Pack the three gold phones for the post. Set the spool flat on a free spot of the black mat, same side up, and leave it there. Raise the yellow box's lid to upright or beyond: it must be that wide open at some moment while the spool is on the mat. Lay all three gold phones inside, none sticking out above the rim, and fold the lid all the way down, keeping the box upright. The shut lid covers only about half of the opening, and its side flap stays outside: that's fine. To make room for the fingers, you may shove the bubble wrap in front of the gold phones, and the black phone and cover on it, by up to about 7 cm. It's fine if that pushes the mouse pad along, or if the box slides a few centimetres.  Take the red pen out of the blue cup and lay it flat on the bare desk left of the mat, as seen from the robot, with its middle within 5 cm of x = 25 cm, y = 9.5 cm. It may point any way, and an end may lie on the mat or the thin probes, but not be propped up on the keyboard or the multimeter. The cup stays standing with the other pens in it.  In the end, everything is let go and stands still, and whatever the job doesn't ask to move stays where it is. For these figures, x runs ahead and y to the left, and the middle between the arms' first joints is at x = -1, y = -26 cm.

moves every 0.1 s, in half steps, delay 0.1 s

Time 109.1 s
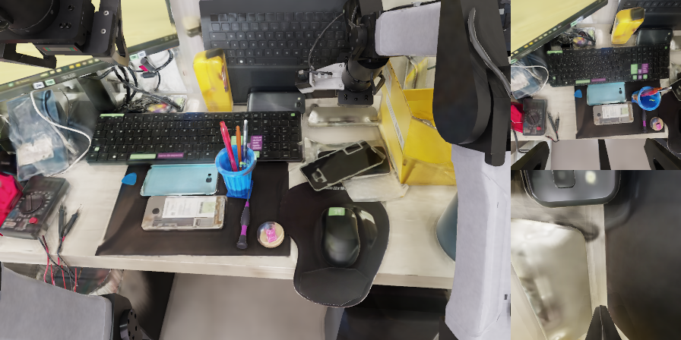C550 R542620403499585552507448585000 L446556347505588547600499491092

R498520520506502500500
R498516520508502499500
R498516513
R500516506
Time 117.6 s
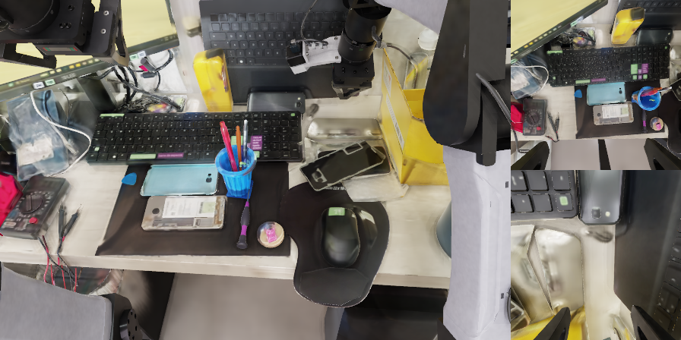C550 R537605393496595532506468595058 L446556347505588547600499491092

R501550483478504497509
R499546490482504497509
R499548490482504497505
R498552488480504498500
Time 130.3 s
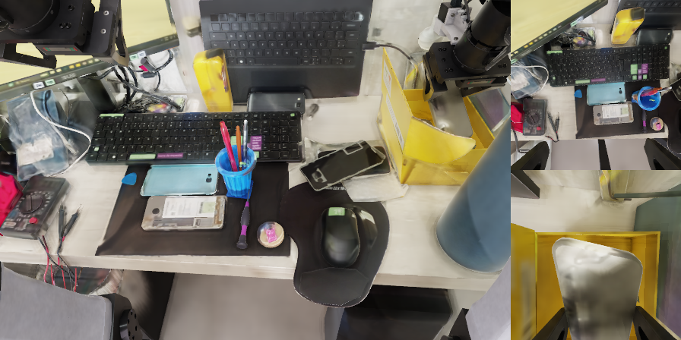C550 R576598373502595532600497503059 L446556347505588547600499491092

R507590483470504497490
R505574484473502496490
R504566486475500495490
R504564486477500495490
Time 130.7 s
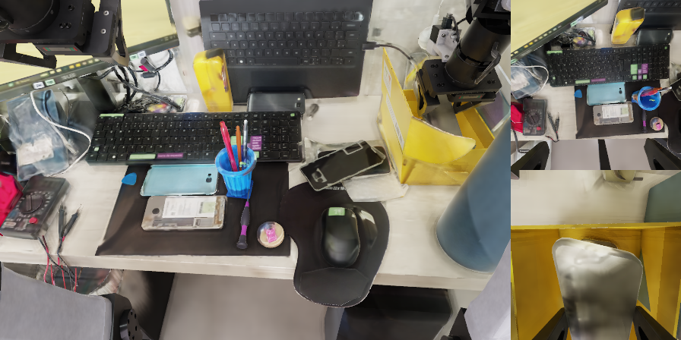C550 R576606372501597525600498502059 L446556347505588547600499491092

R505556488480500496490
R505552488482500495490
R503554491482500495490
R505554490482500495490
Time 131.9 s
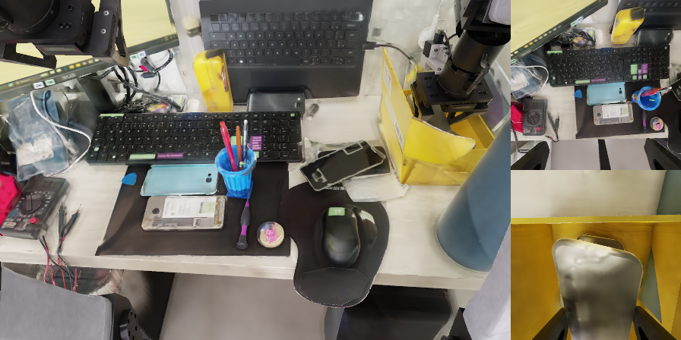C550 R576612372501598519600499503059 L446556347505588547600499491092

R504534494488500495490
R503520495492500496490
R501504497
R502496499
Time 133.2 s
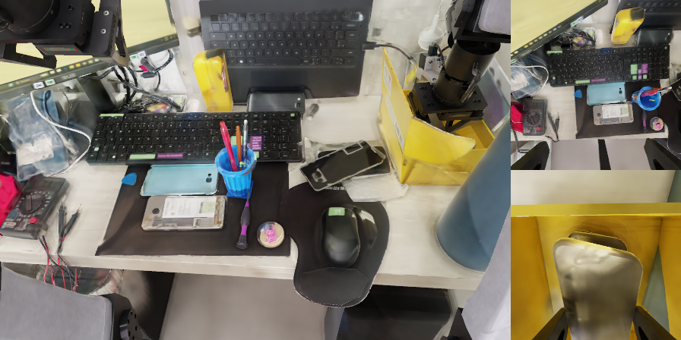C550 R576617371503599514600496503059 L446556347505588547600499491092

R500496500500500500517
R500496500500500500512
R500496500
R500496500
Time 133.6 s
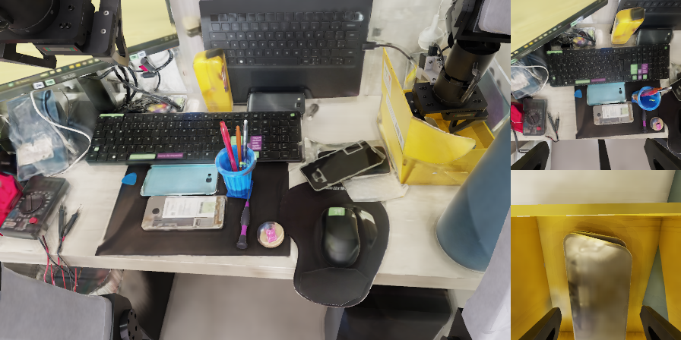C550 R576617371503599514600496503075 L446556347505588547600499491092

R501496502
R502448506514500498500
R503400510525500494500
R494356506530502497492
R485332500530504501492
R476334491523506505484
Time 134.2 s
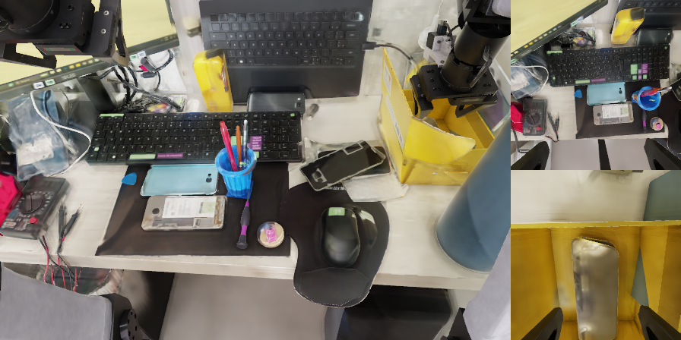C550 R577604373506597525600494502070 L446556347505588547600499491092

R467354477514506510484
R450382468508504512484
R435398466505504515484
R413432471500502515484
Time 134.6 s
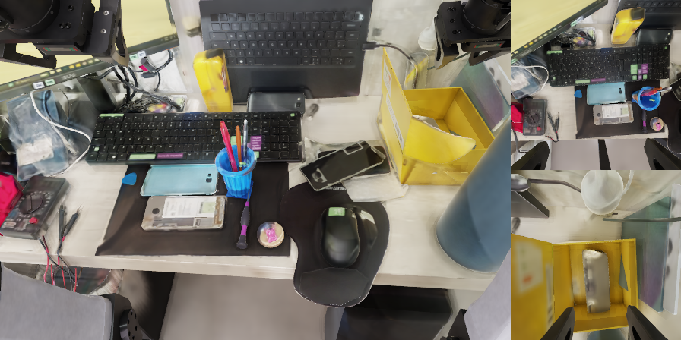C550 R573577373507593537600494497043 L446556347505588547600499491092

R402456477495500512484
R405480478492500509484
R410494482492502507484
R417504489491506505485
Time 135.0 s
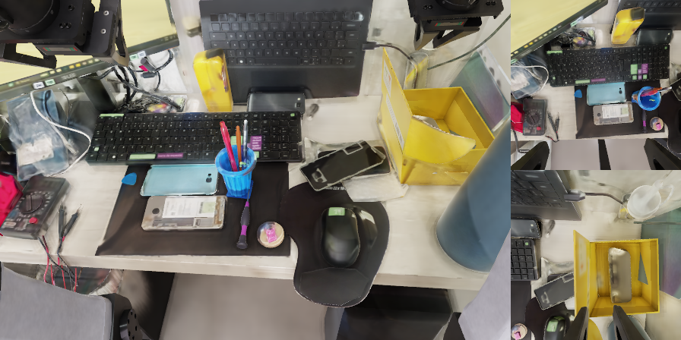C550 R558571372502592538600498500022 L446556347505588547600499491092

R420510492490506503488
R441540494492506501490
R463578497491508499493
R487586498491508497500
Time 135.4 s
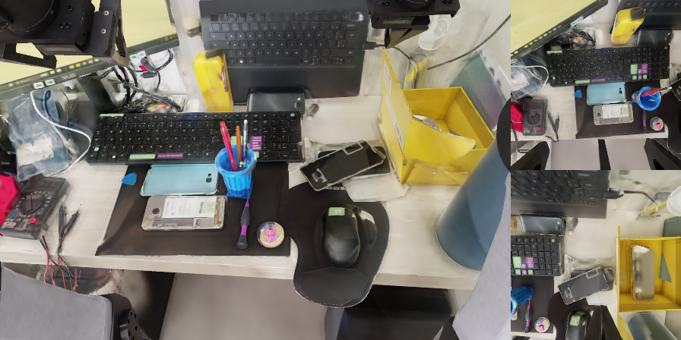C550 R545572370499593536600501500001 L446556347505588547600499491092

R504580505499506498500
R513564515510504499500
R519572513513502500500
R535542516513502500500
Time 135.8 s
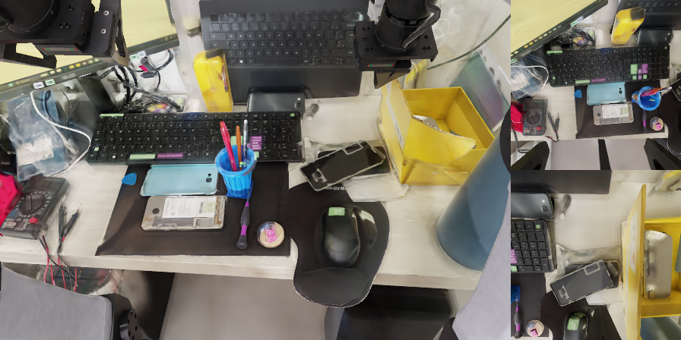C550 R544587367501596528600500498000 L446556347505588547600499491092

R551508522515500500500
R566484523515500500500
R569484514513496500500
R568494508509494501500
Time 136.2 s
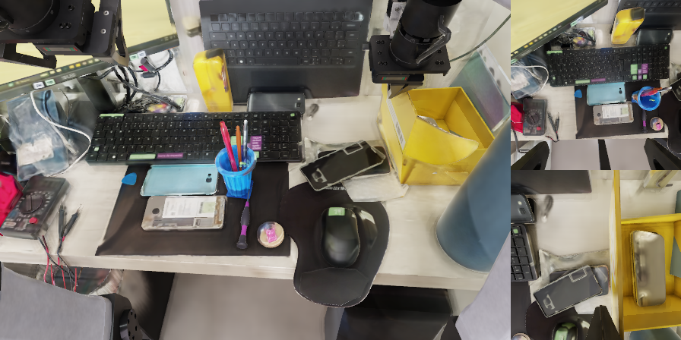C550 R553591368503595530600499494000 L446556347505588547600499491092

R564502505509492501500
R560518504507490502500
R555532501505490503500
R545544502505490503500
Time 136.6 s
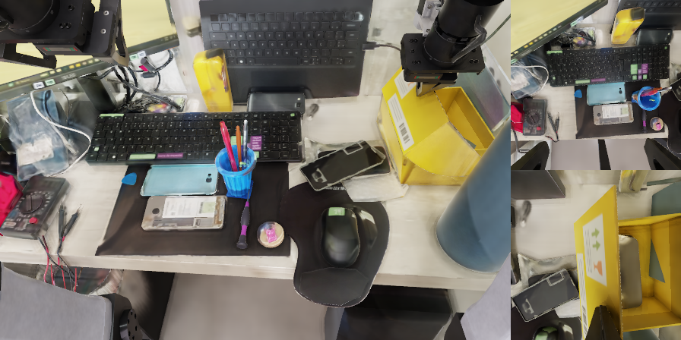C550 R564592369504595531600498493000 L446556347505588547600499491092

R535546504505490503500
R523542505507490502500
R513538508507492502500
R509534510507492502500
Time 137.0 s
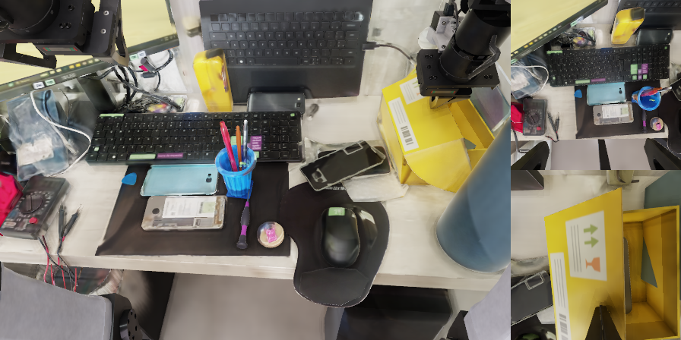C550 R570598368503595531600498494000 L446556347505588547600499491092

R505532509507492502500
R504528507505494503500
R502528506505494503500
R502528506504494505500
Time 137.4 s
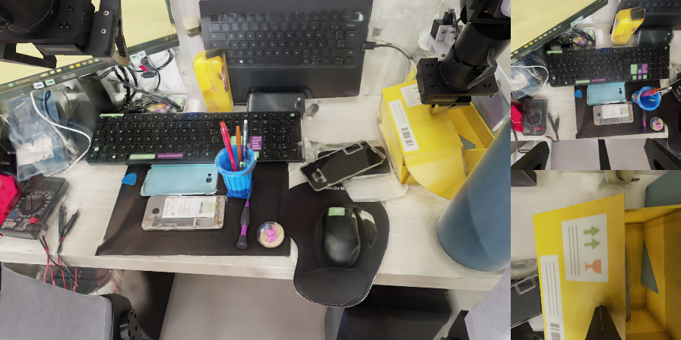C550 R571601368504595532600498495000 L446556347505588547600499491092

R501532504504496505500
R501532504502496506500
R501530502501496504500
R499524503501496504500
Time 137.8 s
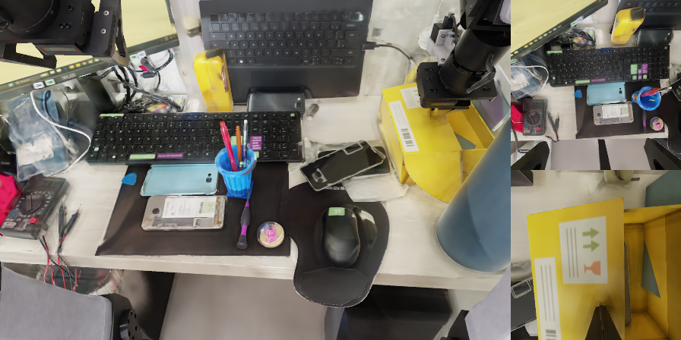C550 R572603369504594533600498495000 L446556347505588547600499491092

R498524501501494504500
R498522501501494504500
R498522501499496504500
R498520501499496504500
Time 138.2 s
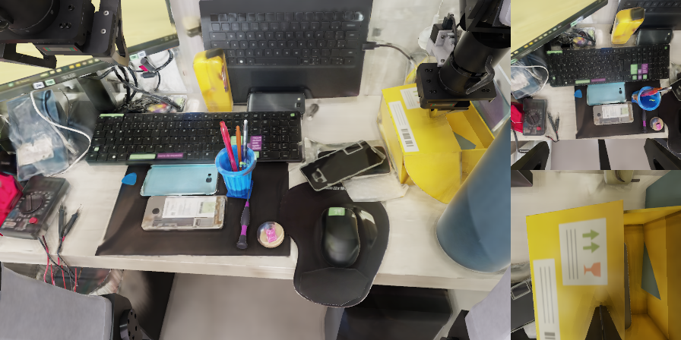C550 R572603369504594534600498496000 L446556347505588547600499491092

R497518499
R497516499
R497512499
R498508501
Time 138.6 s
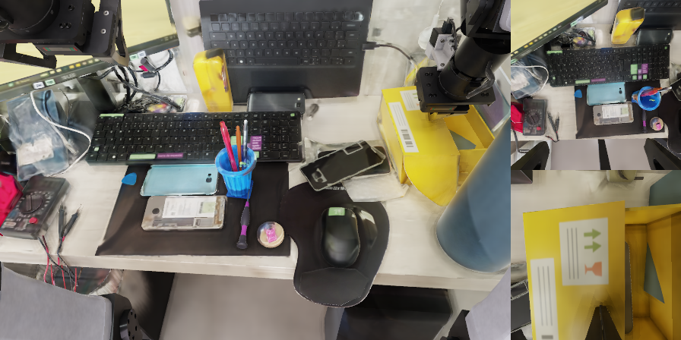C550 R572605369502594534600499497000 L446556347505588547600499491092

R498506501
R500506500
R500506500
R500504500
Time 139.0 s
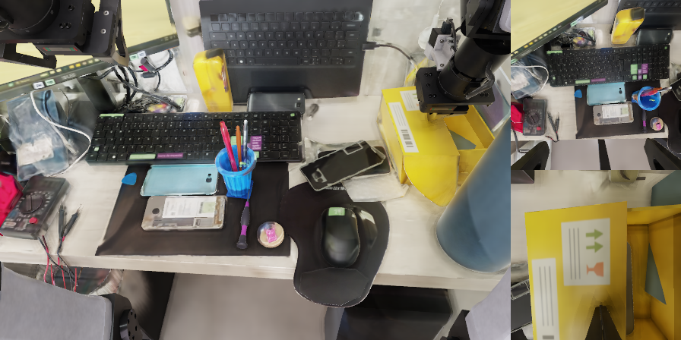C550 R572605369501594534600500497000 L446556347505588547600499491092

hold
hold
hold
R500470500508500498500 L516512497511498501490
R500440500515500495500 L533526492521498502490
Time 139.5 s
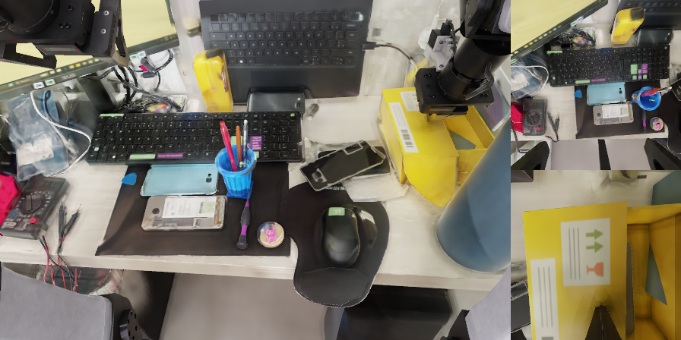C550 R572605369501594534600500497000 L446556347506588547600498491090

R500422500521500493500 L541528489528496504494
R486396496521500493526 L539514496539492504489
R470380491519500494526 L533508511547486504489
R465382488513502496518 L528512516543484503494
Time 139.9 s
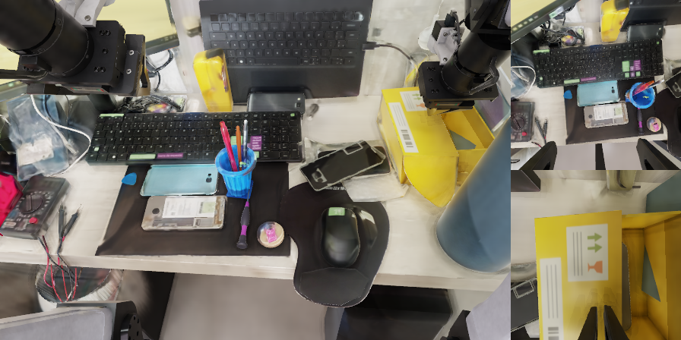C550 R571600369502593538600499497017 L454564341507584554599500488074

R453384479510502497526 L529512518545482502489
R452388467505506496526 L529508520549480503489
R456398462503508497514 L526506517547482502494
R453402452505510496521 L524500517548478499489
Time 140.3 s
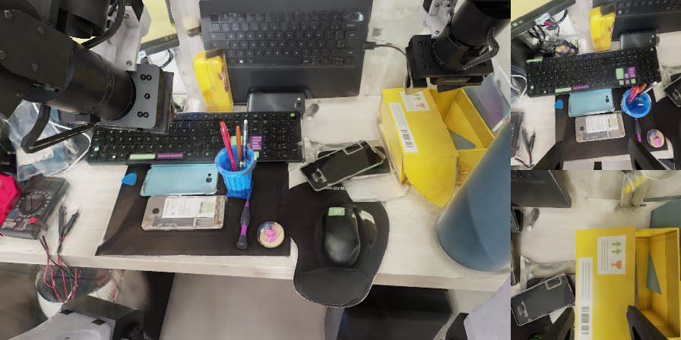C550 R563589369500591541600500500051 L463571339505575566599504487061

R450408442508514498521 L525498519552476498490
R453414439508514498511 L526500515547478497495
R451412440510516497521 L521502514549476497489
R453414439511518496521 L520498517551474496489
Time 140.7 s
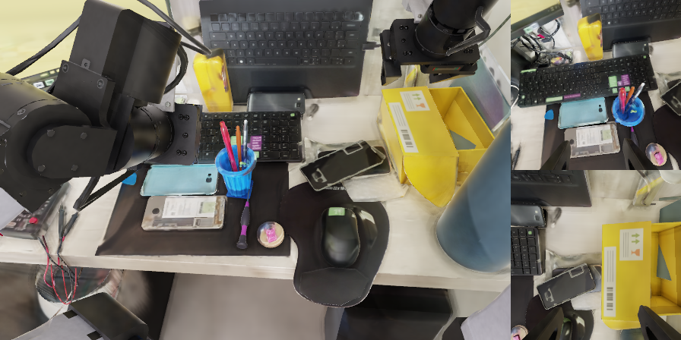C550 R553581364500591542600501499076 L470577338504563577599509488049

R456418443511518496512 L519498515551476494494
R479430454511516496500 L520500517552474485494
R502442468510516497500 L519500521555472476495
R516454478509514495500 L524506522559474467492
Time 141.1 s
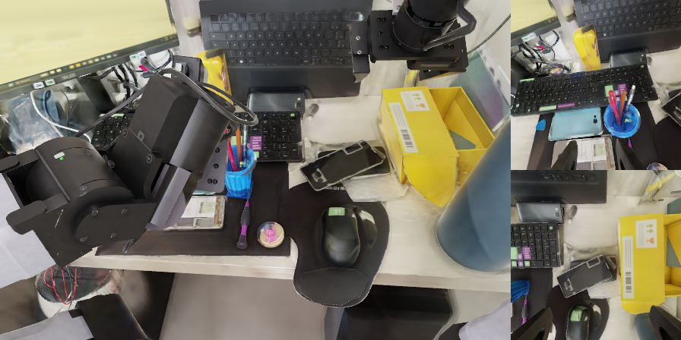C550 R544575359500590543600501497091 L476584338501549587599512492037

R515458482509510495500 L524504524557476463495
R516456484509508495500 L516486522548478466500
R516456484509508495500 L512478525540480468495
R512460486509506495500 L509478527536484469495
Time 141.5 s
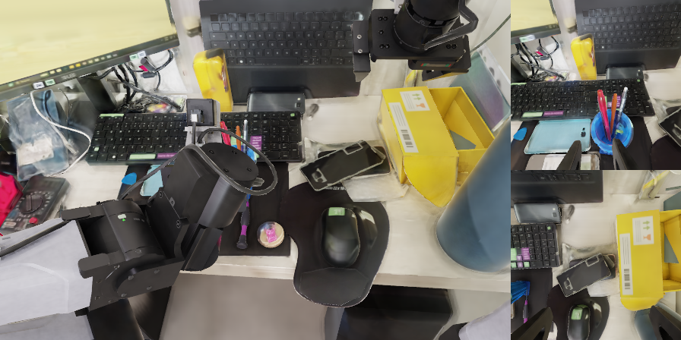C550 R545574358502590543600501494091 L481590339500531595600504499030

R509472489507504496500 L508490525532486475500
R504490494 L503490516524490482500
L499480517519492486500
R499506503 L493476519515492487500
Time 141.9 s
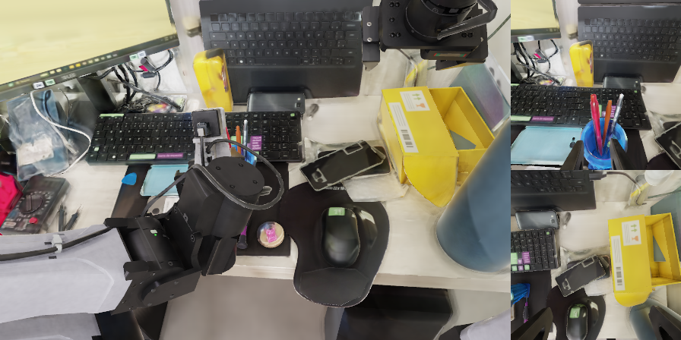C550 R547569356505588547600499491091 L484593342499522597600496501026

R497506503 L492488520510492493500
R497504503 L490500520508492498500
R497504503 L493506517506496498500
R497504503 L495504516
